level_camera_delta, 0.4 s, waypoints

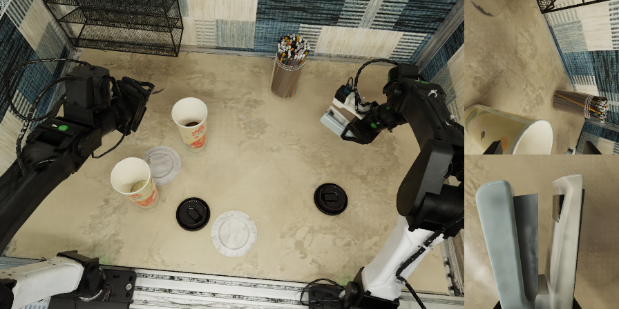R 326 755 427, -30 93 21, 69 6 72, 40. L -193 599 425, 33 58 75, 44 -79 42, 60. Camera 834, 1 90 43, 100 -1 0

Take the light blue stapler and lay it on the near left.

R440470490509501505484 L540470470511511509501
